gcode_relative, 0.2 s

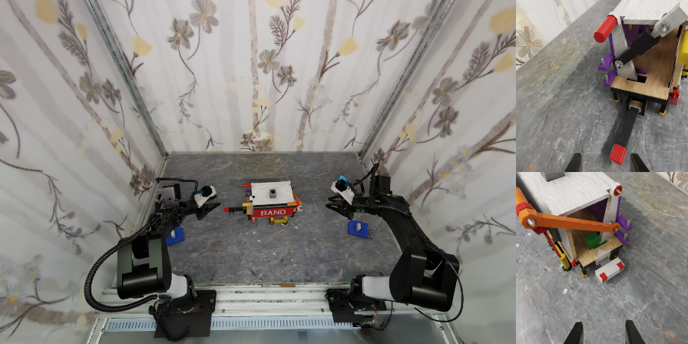R 309 -237 176, 41 71 -58, 87 -50 1, 30. L 343 226 138, 50 -76 -42, -86 -47 -18, 35. Camera -127 63 893, 64 -2 -77, -1 -100 1

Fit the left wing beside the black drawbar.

T2 G91 G1 X-5.7 Y25.3 Z-2.6 A4.0 B10.8 C9.6 S35.7
